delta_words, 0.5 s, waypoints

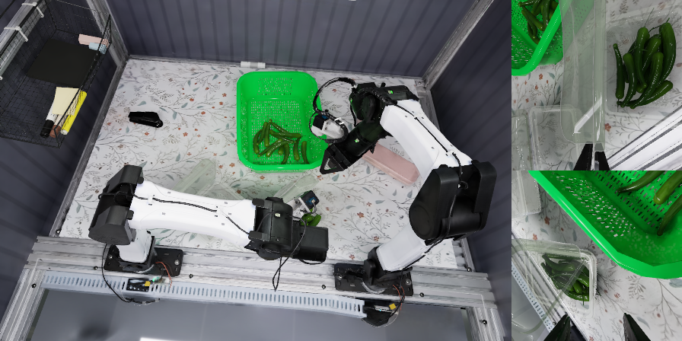R 207 703 394, -44 89 -13, 65 42 63, 42. L 51 695 247, 7 83 55, 60 40 -69, 1. Camera 854, 2 88 48, 100 -2 0

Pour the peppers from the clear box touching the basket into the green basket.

R right 25 down 27 near 55 tipaway 17 cw 5 tipleft 3 open 9 L left 2 up 10 near 1 tipnear 5 cw 1 tipright 4 close 1
